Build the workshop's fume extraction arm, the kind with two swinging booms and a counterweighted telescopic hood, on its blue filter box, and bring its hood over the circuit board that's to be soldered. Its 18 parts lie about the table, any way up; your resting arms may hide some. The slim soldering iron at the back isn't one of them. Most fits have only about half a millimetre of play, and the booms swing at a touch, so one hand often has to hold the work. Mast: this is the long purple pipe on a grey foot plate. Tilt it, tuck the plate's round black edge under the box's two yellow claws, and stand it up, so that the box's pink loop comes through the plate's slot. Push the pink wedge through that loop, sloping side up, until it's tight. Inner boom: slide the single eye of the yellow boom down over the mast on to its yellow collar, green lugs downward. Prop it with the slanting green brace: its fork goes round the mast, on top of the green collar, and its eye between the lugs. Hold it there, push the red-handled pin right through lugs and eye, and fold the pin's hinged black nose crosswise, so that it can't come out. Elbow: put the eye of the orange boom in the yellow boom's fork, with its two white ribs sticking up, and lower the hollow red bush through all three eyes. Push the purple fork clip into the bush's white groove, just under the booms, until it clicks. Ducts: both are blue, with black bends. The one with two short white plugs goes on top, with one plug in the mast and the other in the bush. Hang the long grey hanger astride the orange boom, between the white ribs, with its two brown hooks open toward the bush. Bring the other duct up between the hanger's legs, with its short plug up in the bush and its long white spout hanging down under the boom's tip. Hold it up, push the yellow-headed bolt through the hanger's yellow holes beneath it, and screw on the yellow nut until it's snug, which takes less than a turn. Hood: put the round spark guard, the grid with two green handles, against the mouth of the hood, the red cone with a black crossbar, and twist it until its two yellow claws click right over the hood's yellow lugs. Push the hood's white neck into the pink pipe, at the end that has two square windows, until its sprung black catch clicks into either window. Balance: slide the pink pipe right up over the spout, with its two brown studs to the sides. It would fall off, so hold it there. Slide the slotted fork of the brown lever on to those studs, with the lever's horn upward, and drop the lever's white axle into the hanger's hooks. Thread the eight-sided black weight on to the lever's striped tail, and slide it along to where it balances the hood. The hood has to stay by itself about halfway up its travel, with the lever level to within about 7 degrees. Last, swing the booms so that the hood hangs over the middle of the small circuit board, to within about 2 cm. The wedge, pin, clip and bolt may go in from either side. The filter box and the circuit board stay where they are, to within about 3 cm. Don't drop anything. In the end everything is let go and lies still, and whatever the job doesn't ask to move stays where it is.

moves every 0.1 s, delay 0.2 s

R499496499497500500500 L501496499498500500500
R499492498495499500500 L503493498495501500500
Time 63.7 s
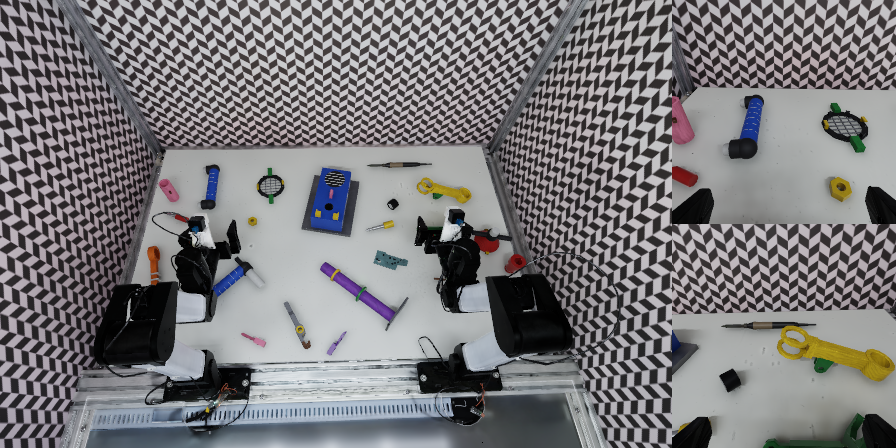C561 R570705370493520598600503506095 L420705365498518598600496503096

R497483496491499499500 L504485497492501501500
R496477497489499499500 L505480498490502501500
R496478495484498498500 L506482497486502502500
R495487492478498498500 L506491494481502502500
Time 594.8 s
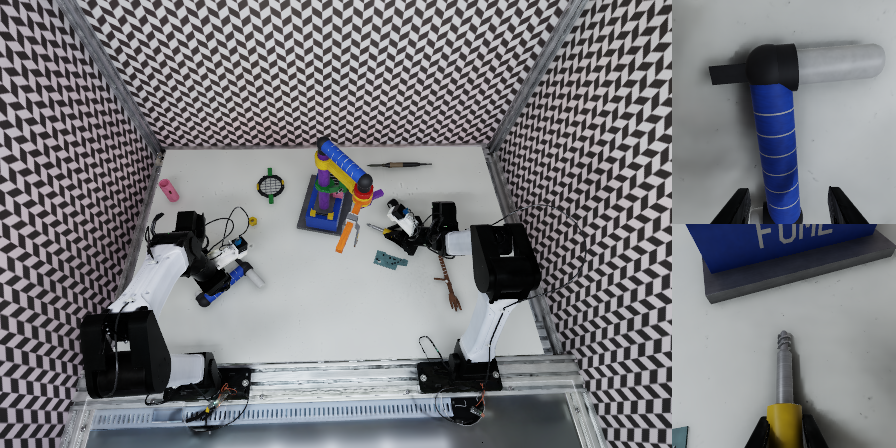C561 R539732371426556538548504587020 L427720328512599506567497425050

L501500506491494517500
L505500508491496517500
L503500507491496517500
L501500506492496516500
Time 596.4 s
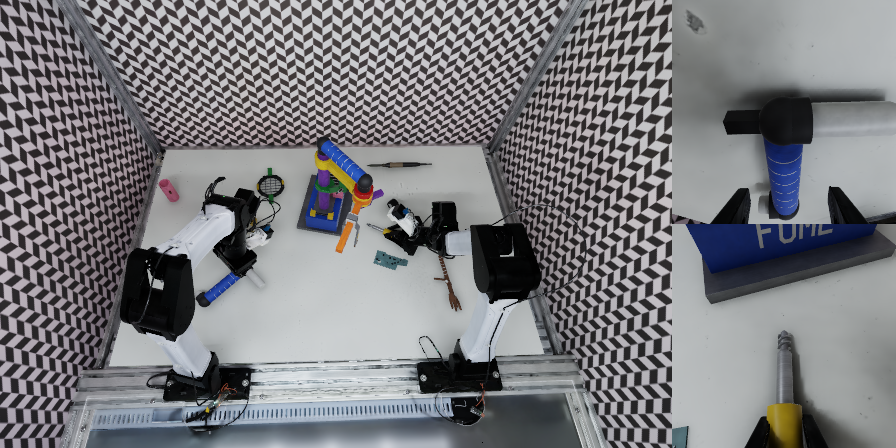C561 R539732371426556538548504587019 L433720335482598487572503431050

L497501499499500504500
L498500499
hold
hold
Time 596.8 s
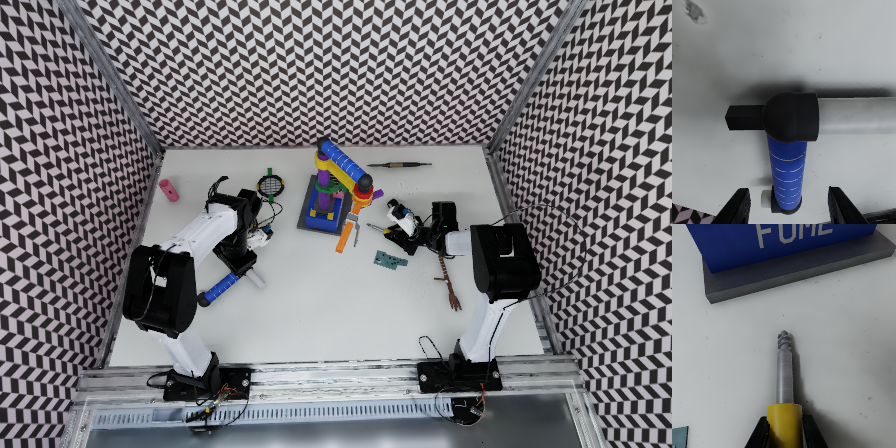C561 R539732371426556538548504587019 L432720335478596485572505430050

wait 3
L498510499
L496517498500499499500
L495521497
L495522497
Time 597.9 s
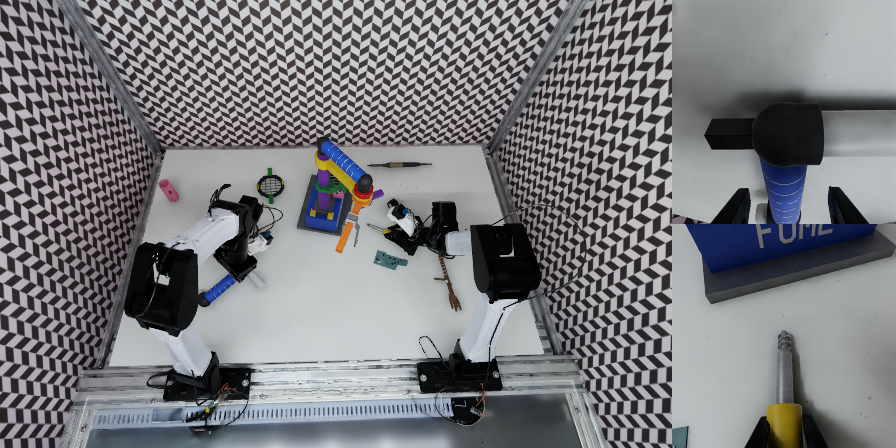C561 R539732371426556538548504587020 L431725334477596484572506431050

L496513499
L495513499
L495513498
L496511498
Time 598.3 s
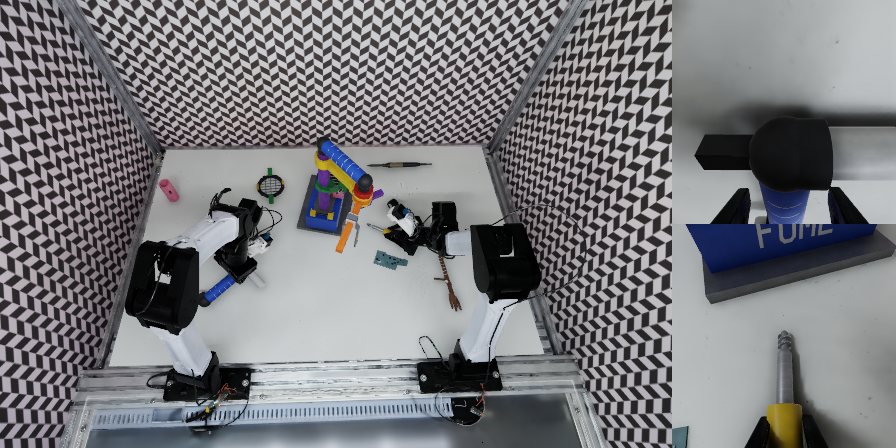C561 R539732371426556538548504587020 L431728334477596485572506431050

L496508499
L497506499
L497505499
L497505498
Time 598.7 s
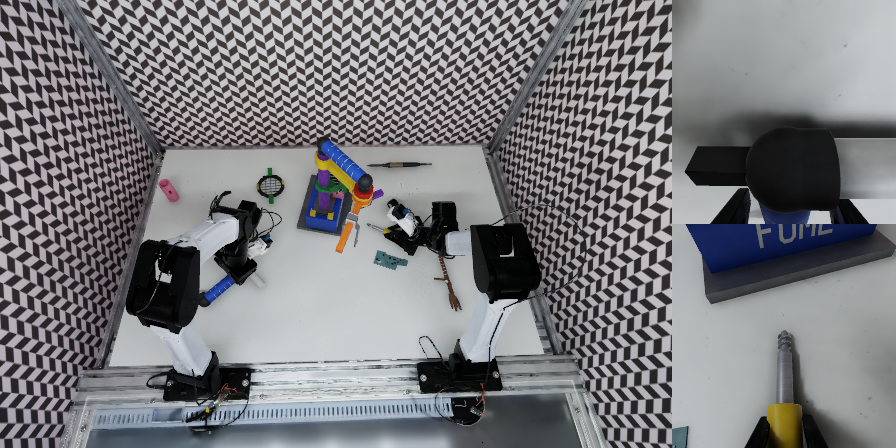C561 R539732371426556538548504587020 L430731334478596485572506431050

L497505498
L497504498
L498503499
hold
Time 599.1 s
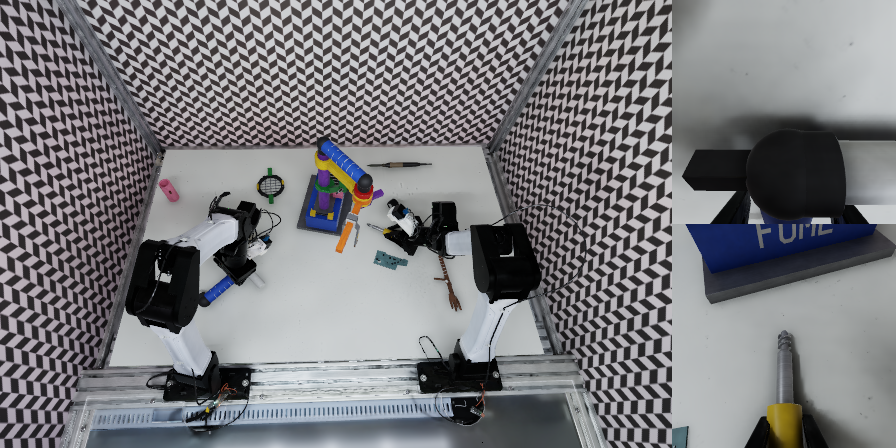C561 R539732371426556538548504587020 L430731334478596485572506431050

hold
hold
hold
L504490500
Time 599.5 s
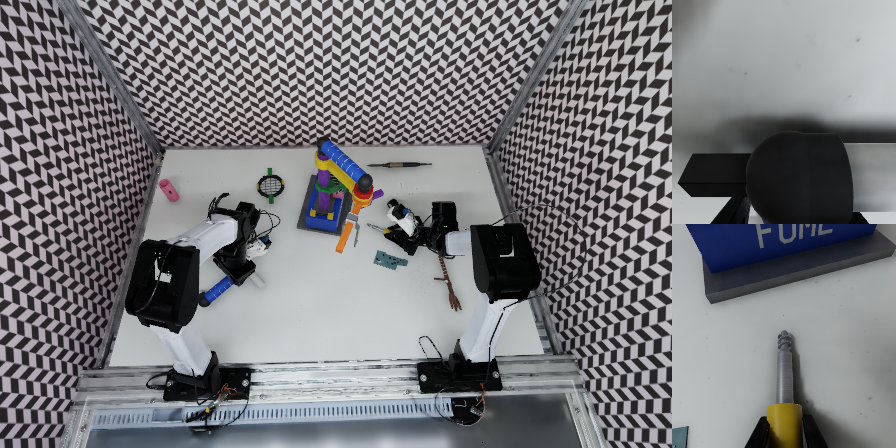C561 R539732371426556538548504587020 L430732333478596485572506431050

L507479501
L509470503
L510462506
L511459505
L511458501
L508466499
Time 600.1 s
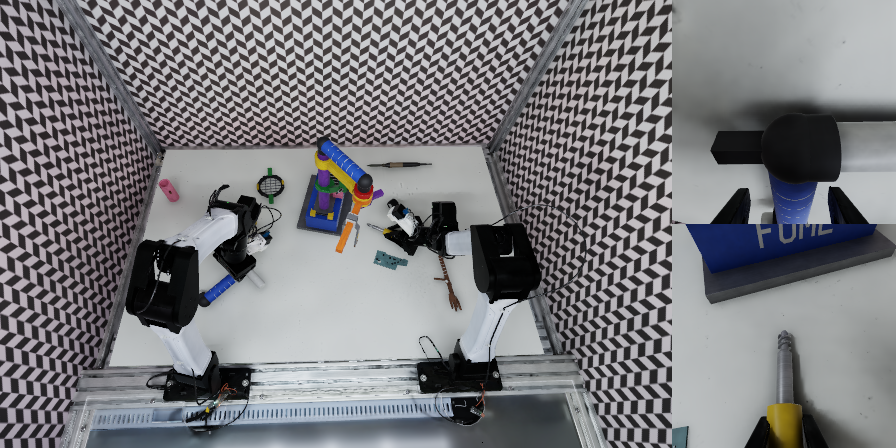C561 R539732371426556538548504587020 L431726335477596484571505430050

L505475496
L503483495
L503486497
L504487500
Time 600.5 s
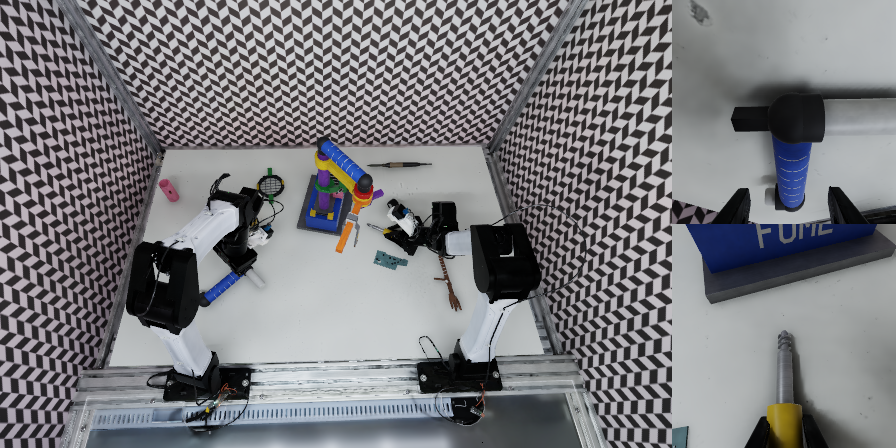C561 R539732371426556538548504587020 L432720336477596483571505430050

L505487501503500498500
L505488502503500498500
L504492502
L502497501
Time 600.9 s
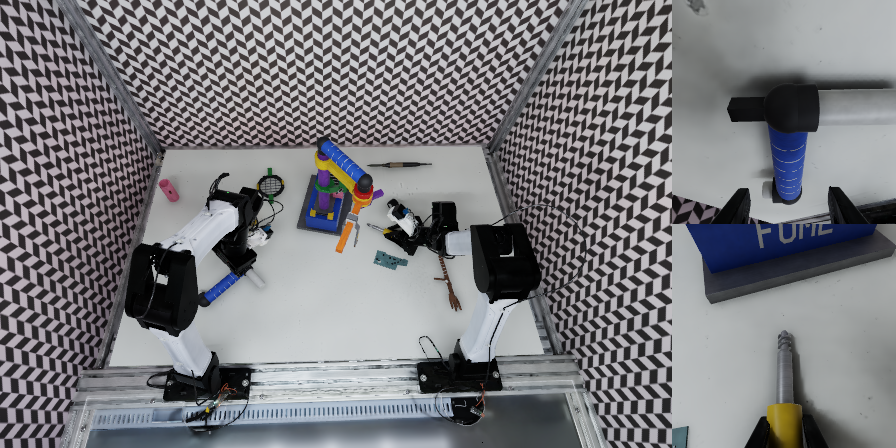C561 R539732371426556538548504587020 L432718335477596483572505430050

hold
hold
hold
hold
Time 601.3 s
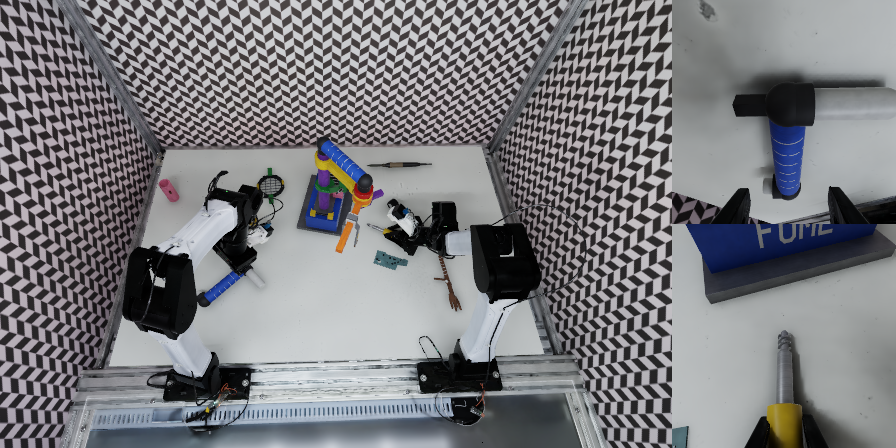C561 R539732371426556538548504587020 L433716335478596485572505431050

L499504500
L498507500
L498509499
L497512498
L496514497
L496512498
L497509499
L498507500
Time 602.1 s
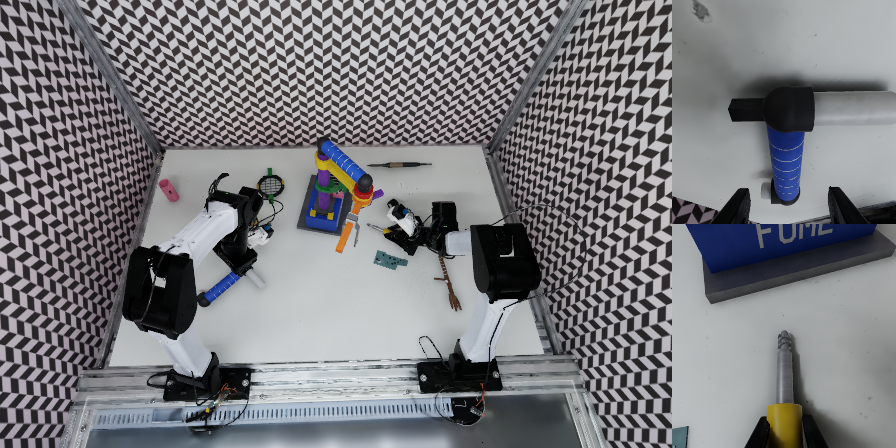C561 R539732371426556538548504587020 L433718335478596485572505431050

L497507499
L497507498
L497506498
L497505498
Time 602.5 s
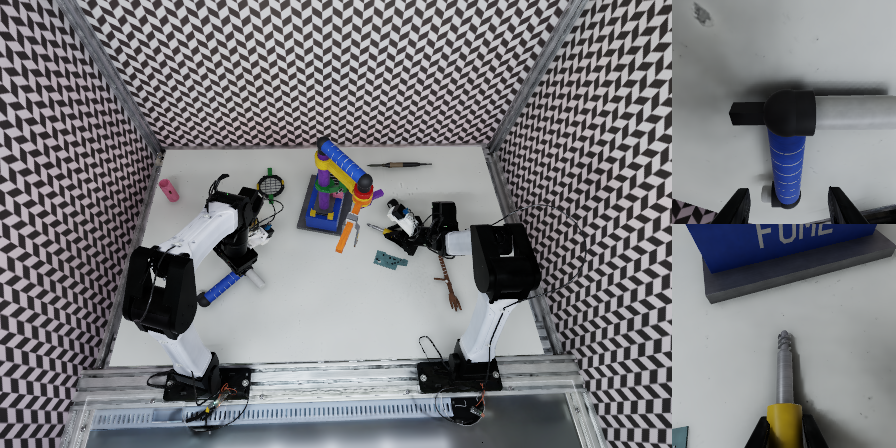C561 R539732371426556538548504587020 L433719336478597486572506431050

L498503499
L498503500
L499502500
hold
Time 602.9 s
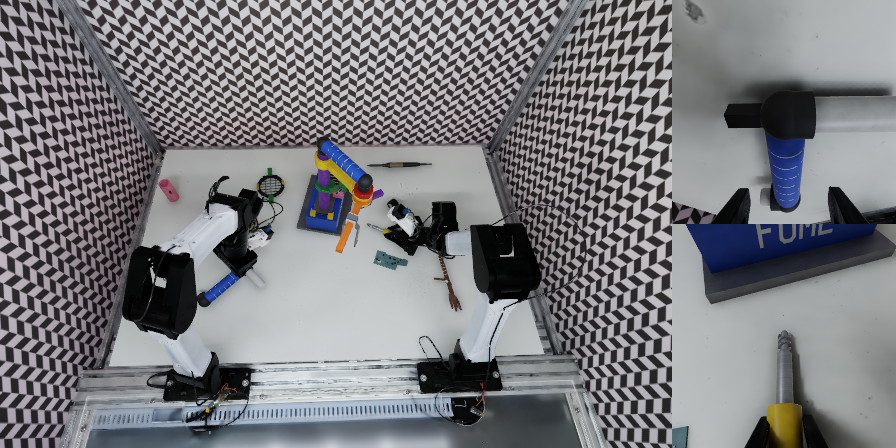C561 R539732371426556538548504587020 L433720335478597485572505430050

hold
hold
L494501495502499496500
L489501490505499491500
L482499485510500485500
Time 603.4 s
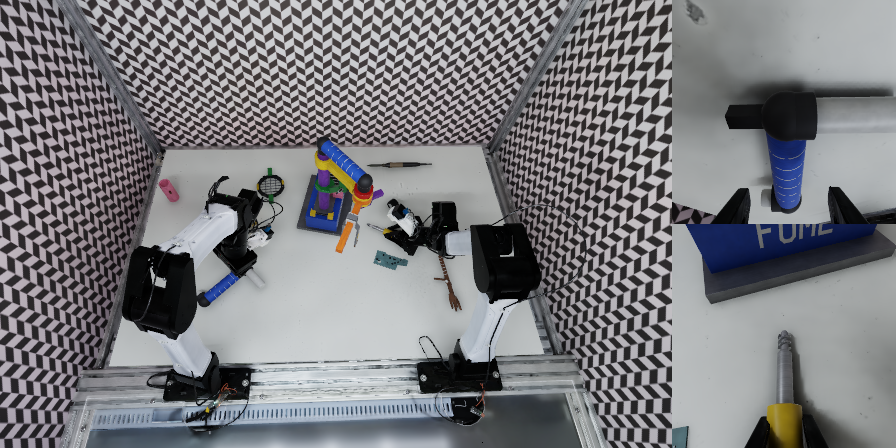C561 R539732371426556538548504587020 L432720335478597485571505430050

L482494488516501479500
L485493492518503477500
L490495497517504479500
L496496500515506481500
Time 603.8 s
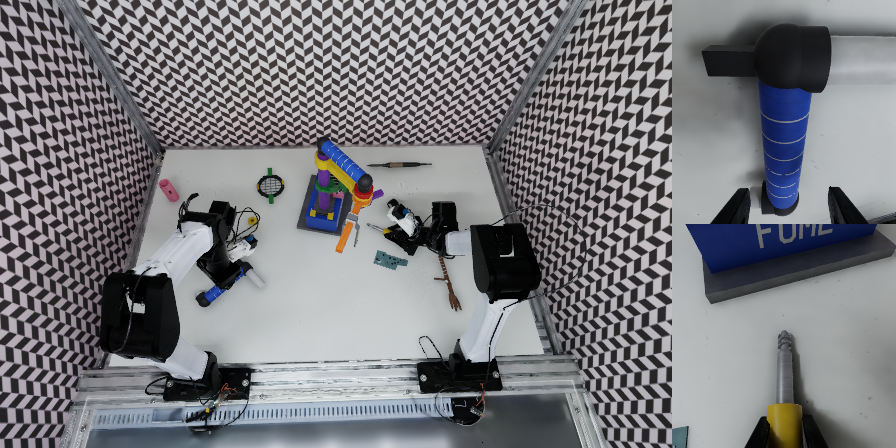C561 R539732371426556538548504587020 L424722327491599491575501434050

L502497504511506487500
L503496504510506489500
L502495504510505490500
L499495501509503490500
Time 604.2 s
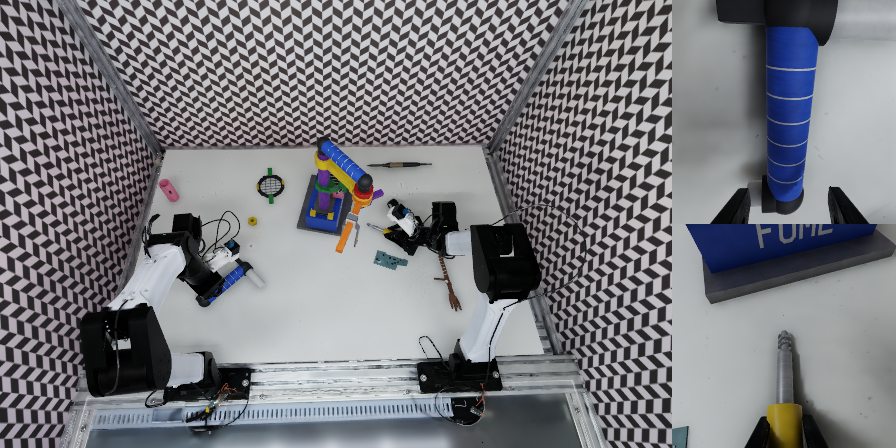C561 R539732371426556538548504587020 L420722323506600501575497433050

L499494501509503491500
L501494501508503491500
L501495501508503491500
L500495501508503491500
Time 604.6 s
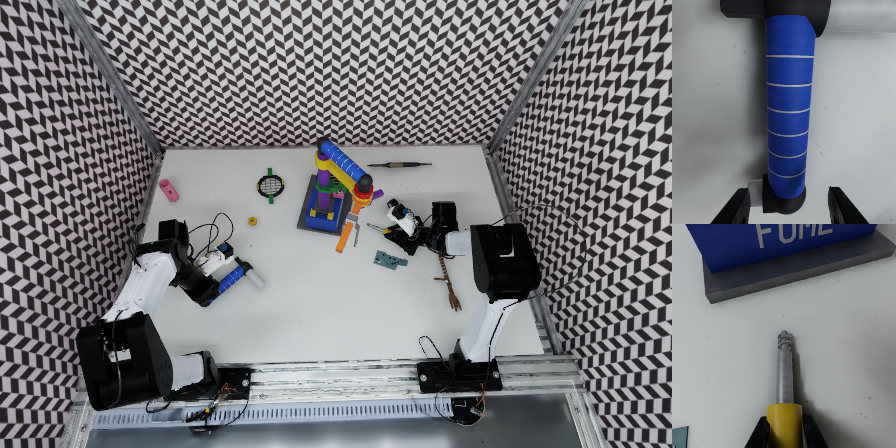C561 R539732371426556538548504587020 L418722322513599507574495433050

L502495503507503493500
L505494505506503495500
L506494506505503497500
L506494506505502497500
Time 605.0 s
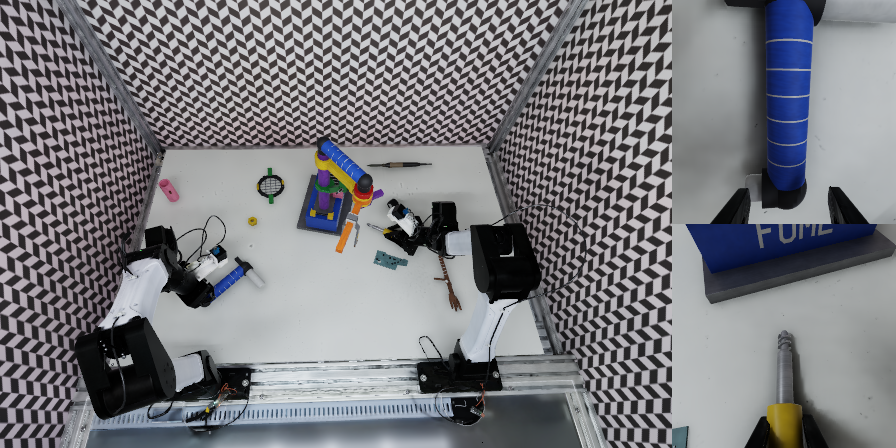C561 R539732371426556538548504587020 L417722320519598510573493433050

L505494506505502498500
L505494506505501498500
L504496504504501498500
L503498502
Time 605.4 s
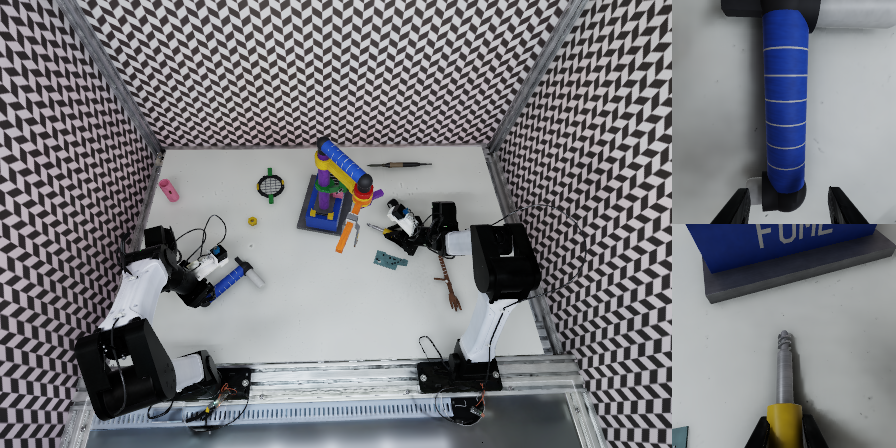C561 R539732371426556538548504587020 L417722321520597512572493431050

hold
hold
hold
hold
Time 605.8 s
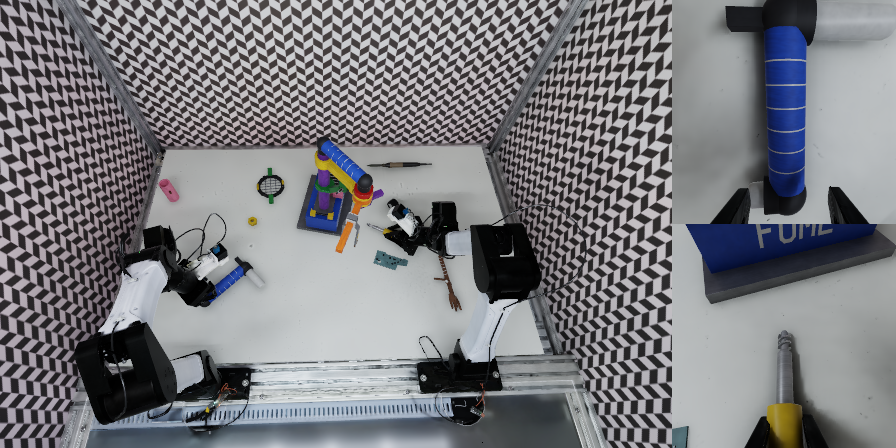C561 R539732371426556538548504587020 L418721322522597514572494430050

L505500504496500505500
L511500509494500510500
L517500515489499516500
L515499521487496522500
L505499516490493519500
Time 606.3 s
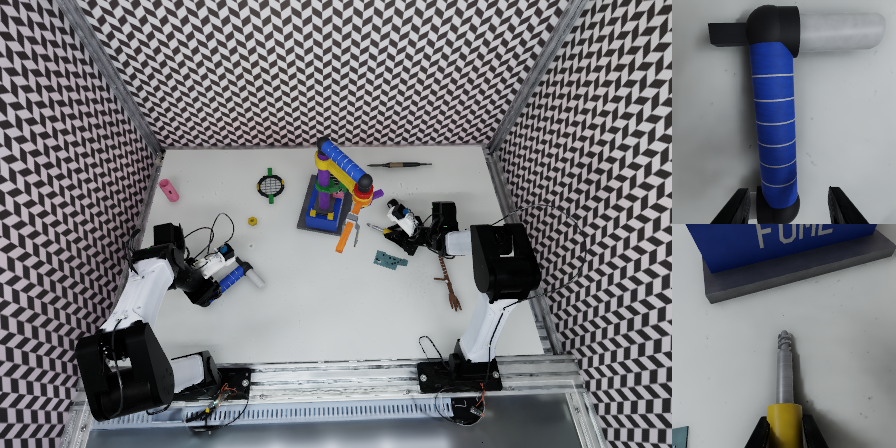C561 R539732371426556538548504587020 L422721323519598511568495427050

L501499512490492520500
L498499508490491520500
L502499511490493520500
L499499507493494516500
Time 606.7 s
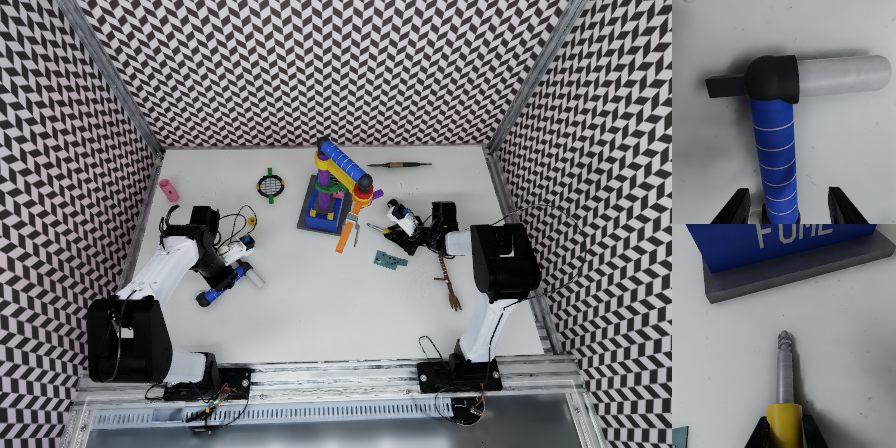C561 R539732371426556538548504587020 L428721329505600501568498427050

L496499504493494514500
L495498503494495513500
L498498506494496513500
L499498505494497513500
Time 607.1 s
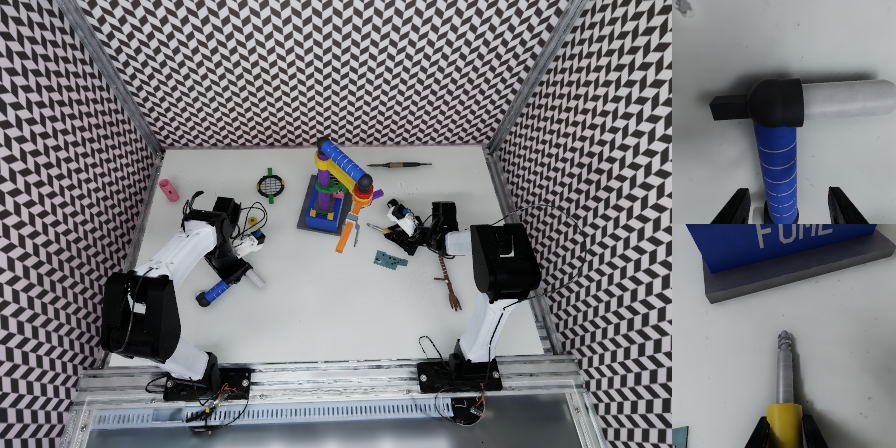C561 R539732371426556538548504587020 L431721332494600494570500429050

L498498505494497513500
L498498504494497512500
L497498503495497512500
L495498501496498510500
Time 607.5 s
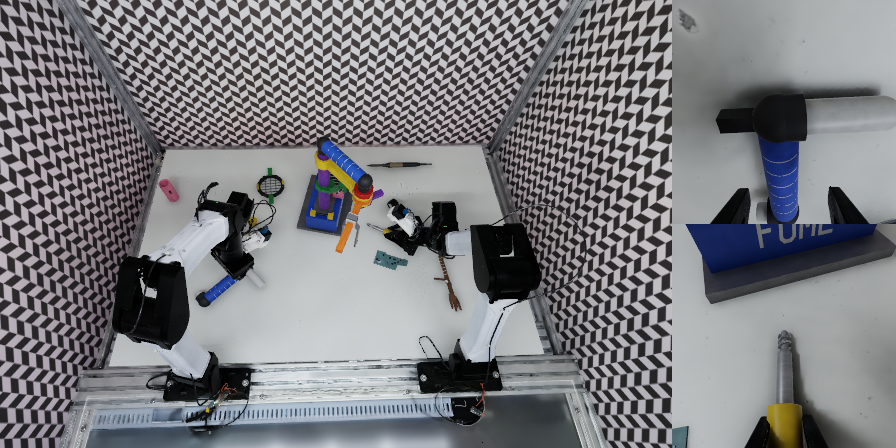C561 R539732371426556538548504587020 L433721334487599489570502429050

L493499500497498508500
L492499499497498507500
L493499500498498507500
L493499501498498506500
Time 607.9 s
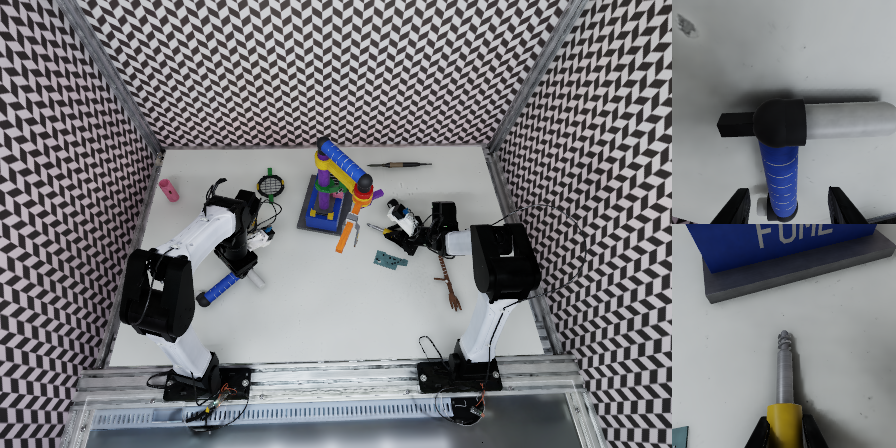C561 R539732371426556538548504587020 L434721335483598487571503429050

L494499501498499506500
L495499501498499505500
L496500499499500504500
L498499499
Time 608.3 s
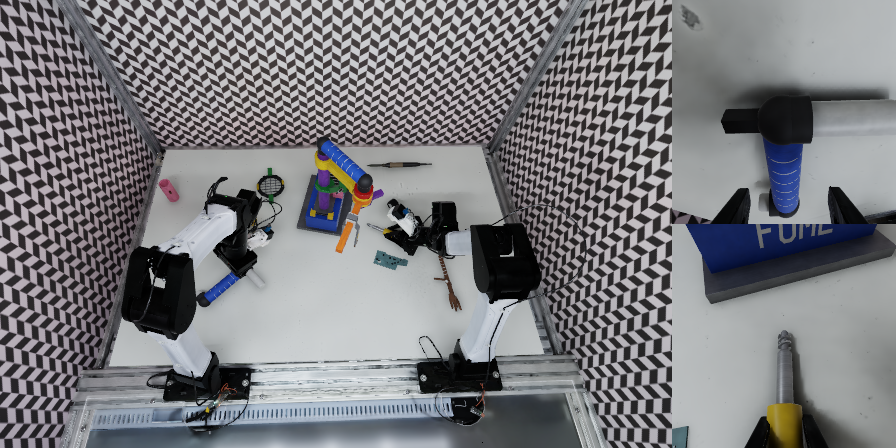C561 R539732371426556538548504587020 L433721335480597485571504430050

hold
hold
hold
hold
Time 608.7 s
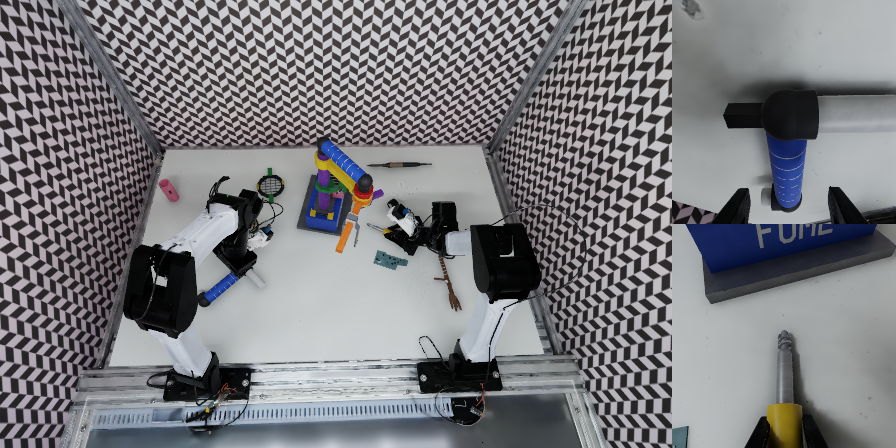C561 R539732371426556538548504587020 L432720335477596484571506430050

L498509499
L496517499500499499500
L495520498
L494522497
L494520499
L495519499
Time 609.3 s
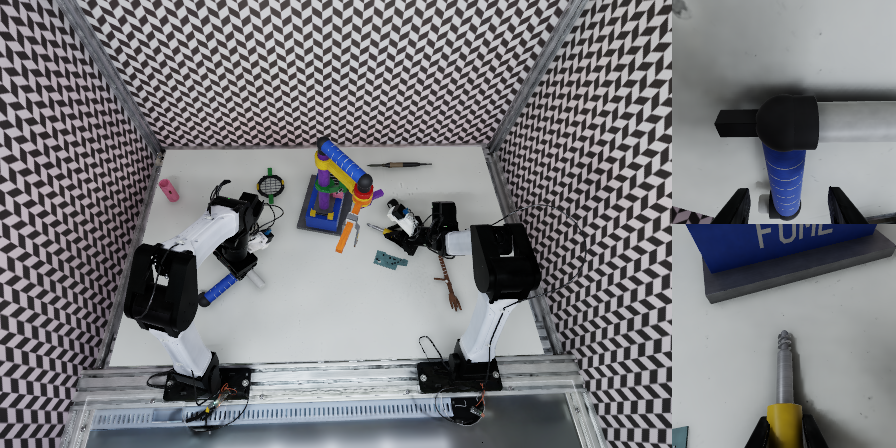C561 R539732371426556538548504587020 L432723334477596484571506430050

L495517500
L496515499
L495514499
L495514499
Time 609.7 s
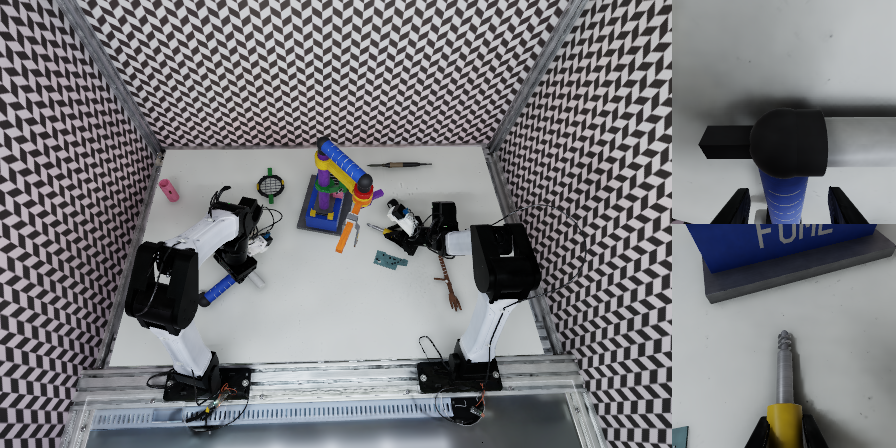C561 R539732371426556538548504587020 L431727334477596484572506431050

L495515498
L496512498
L496509498
L497507499
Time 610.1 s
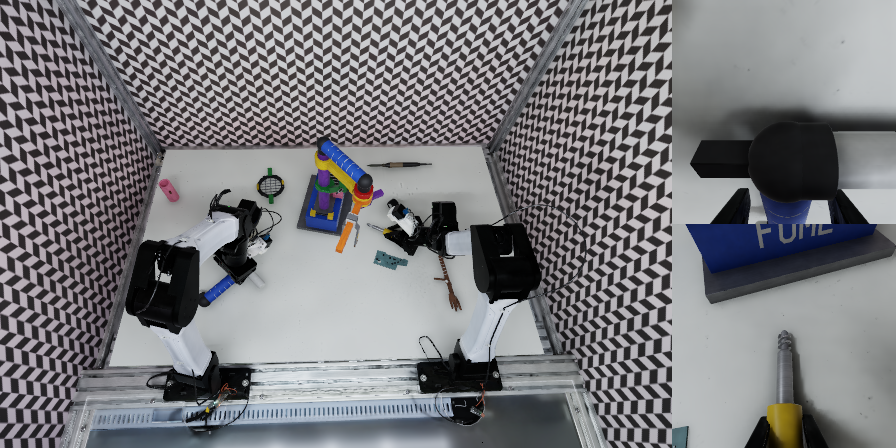C561 R539732371426556538548504587020 L430730334478596485572506431050

L497506498
L496506498
L496506497
L497505497
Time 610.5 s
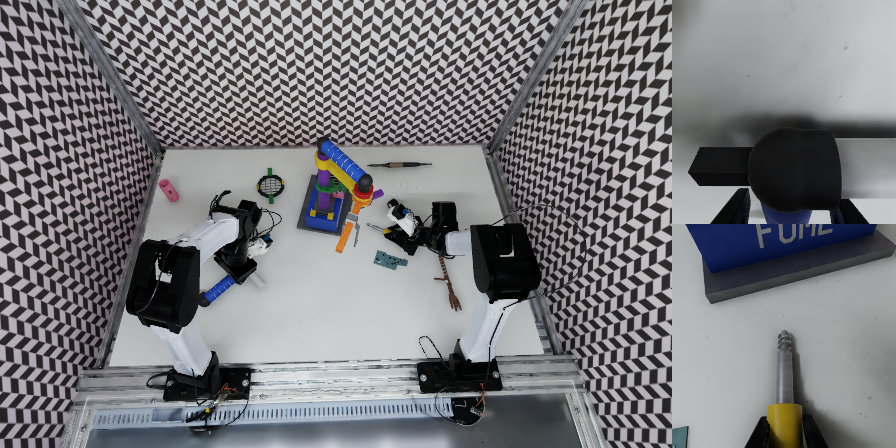C561 R539732371426556538548504587020 L430731334478596485572506431050

L499503499
hold
hold
hold
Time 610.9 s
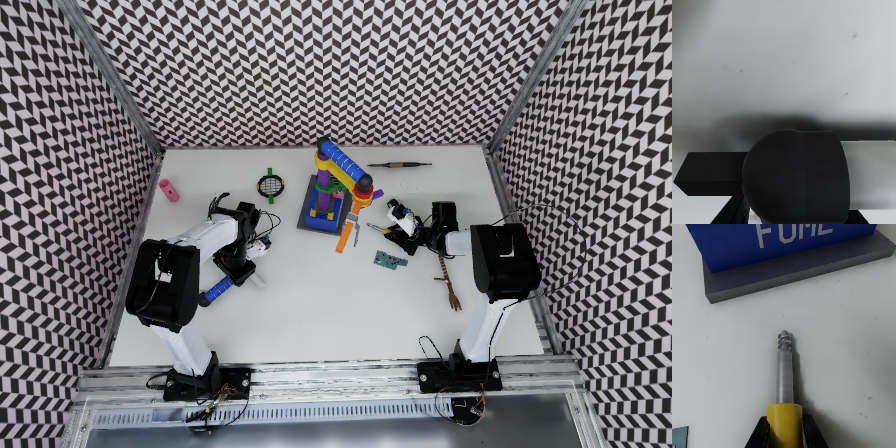C561 R539732371426556538548504587019 L430732333478596484572505431050

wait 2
L503489501
L506479502
L508469503
L510463505
L511460503
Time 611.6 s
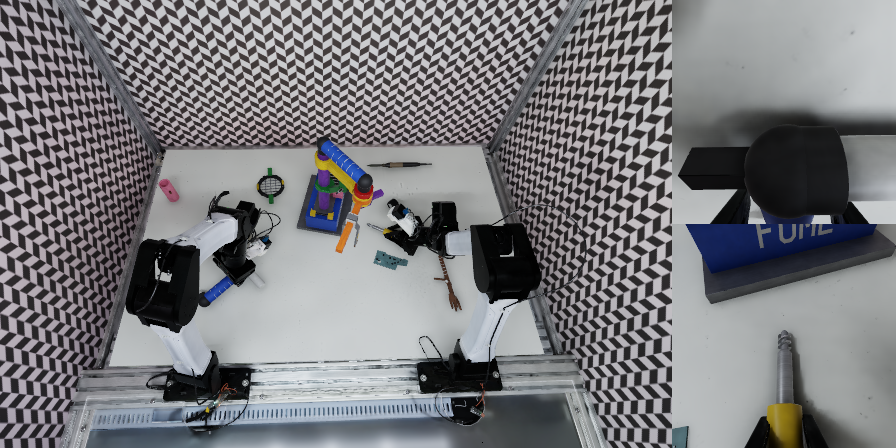C561 R539732371426556538548504587019 L430730334478596484572505430050

L511458501
L508467498
L506476496
L504484495
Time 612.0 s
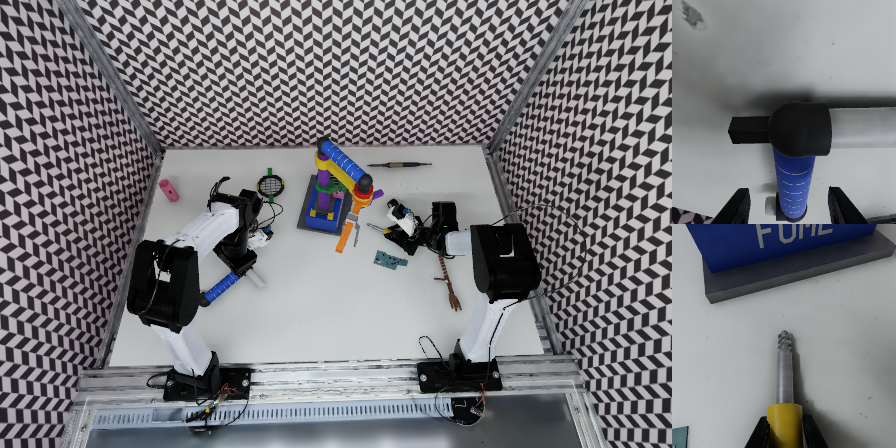C561 R539732371426556538548504587019 L432722337477596484571505430050

L504486497
L505487500503500499500
L505487501504500499500
L504489501504500499500
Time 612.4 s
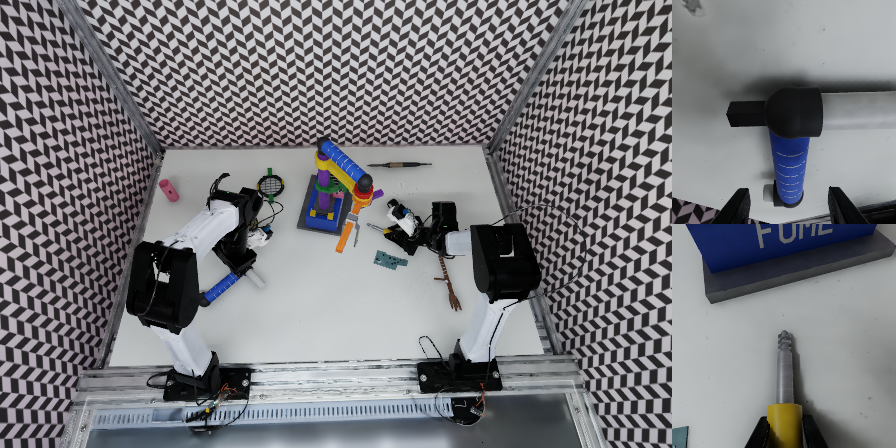C561 R539732371426556538548504587020 L432720335476595482571504430050

L503492501
L501497501
hold
hold
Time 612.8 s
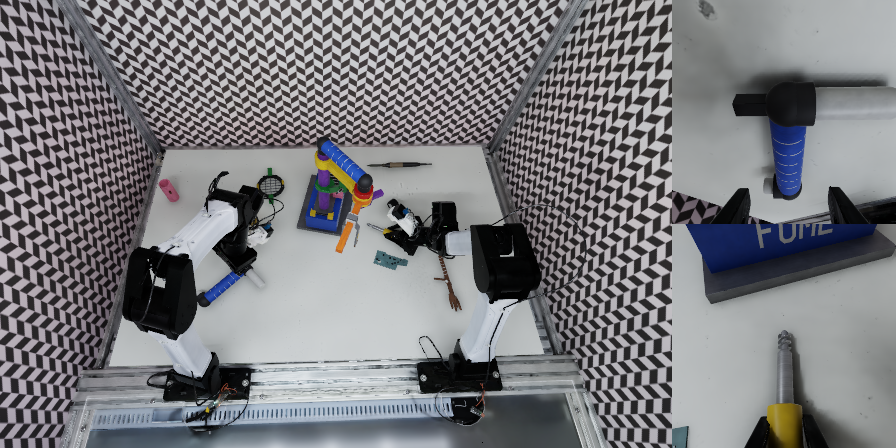C561 R539732371426556538548504587020 L433717335477596485571506430050

hold
L500504500
L499507499499500499500
L498510499
L497513499
L497515498
L497514497
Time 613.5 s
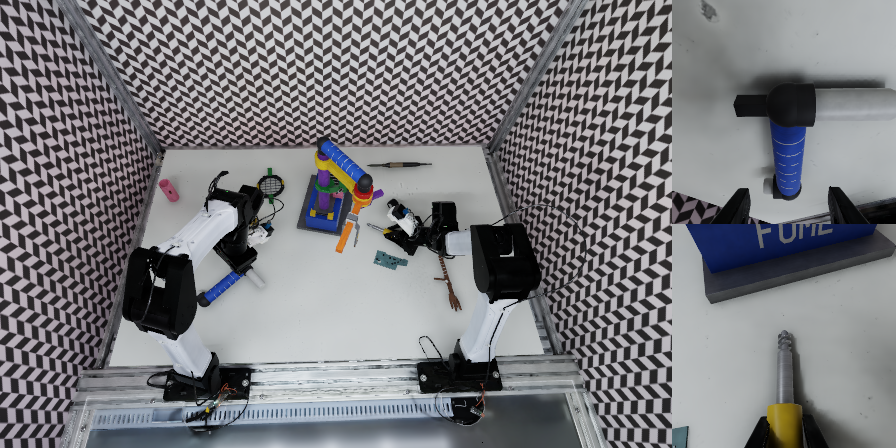C561 R539732371426556538548504587020 L433717336478596486572506430050

L497511498
L497509498
L497509498
L497509497
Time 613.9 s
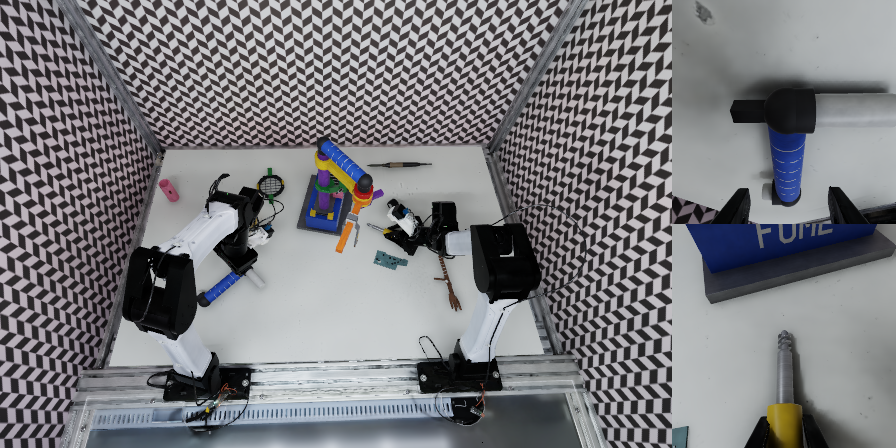C561 R539732371426556538548504587020 L433718335478596486572506430050

L497508497
L497507498
L498505500
L499504500
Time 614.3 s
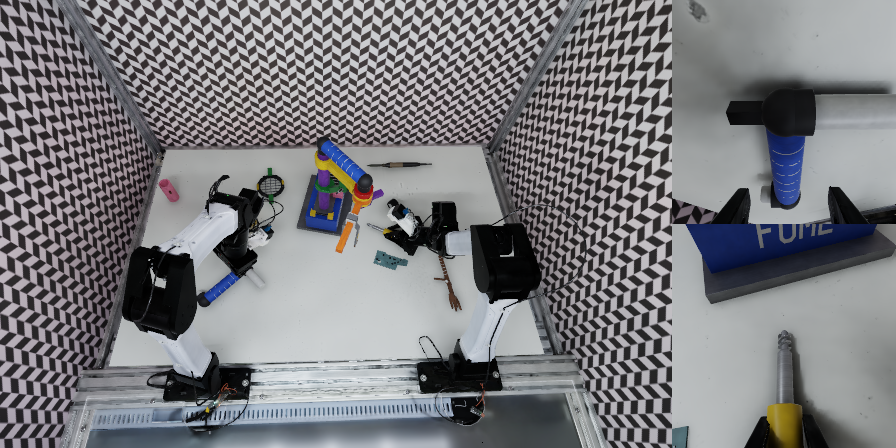C561 R539732371426556538548504587020 L433719335478596485572506430050

L500503499
L500502499
hold
hold
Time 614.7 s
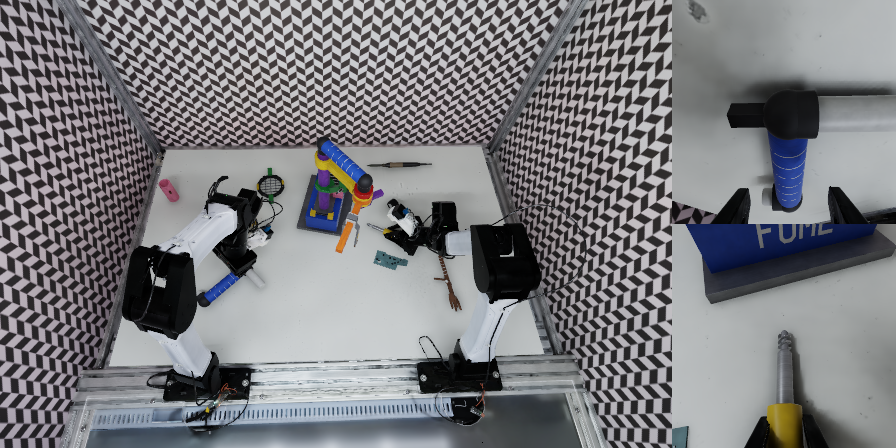C561 R539732371426556538548504587020 L432720335478596485571506430050

hold
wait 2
L495500495503499496500
L489500490506499491500
L482499486511500484500
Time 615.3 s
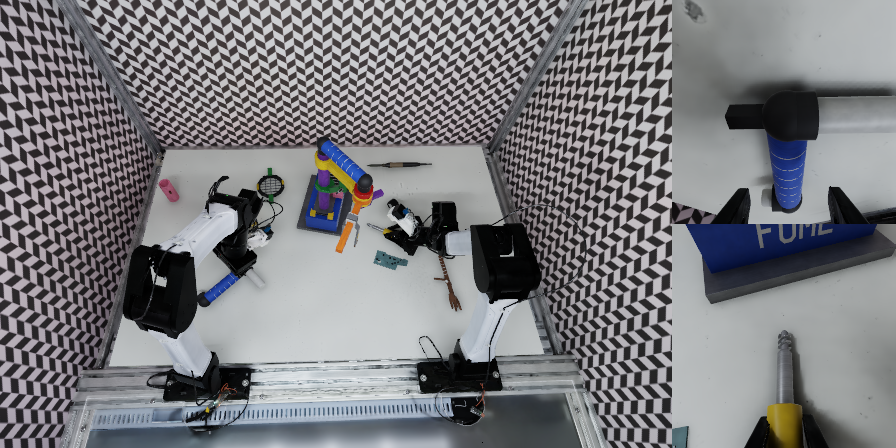C561 R539732371426556538548504587020 L432720335478596485571505430050

L481492489517501479500
L484490494520502478500
L489492498519504480500
L494495501517506482500
